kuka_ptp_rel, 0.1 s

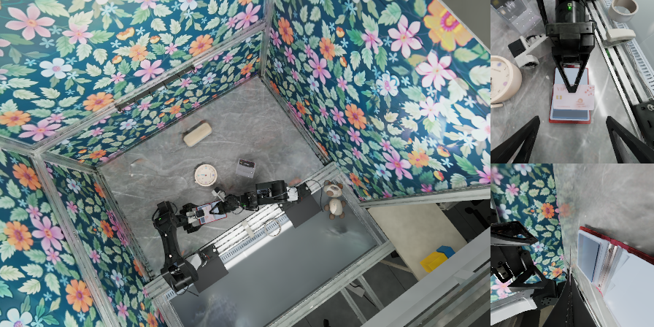R joints 64 114 35 61 -11 87, 172 121 58, 23 93 -30, -10 -29 -95, 0. L joints -4 83 52 -67 40 103, 187 182 106, -17 -62 -77, -96 27 0, 94. Camera 51 -19 1388, 18 -12 -98, -54 -84 0

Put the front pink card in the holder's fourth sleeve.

R: PTP_REL {A1 0.00, A2 -0.07, A3 -0.03, A4 -0.15, A5 0.00, A6 0.01}
R: GRIP(0.0)
L: GRIP(95.2)
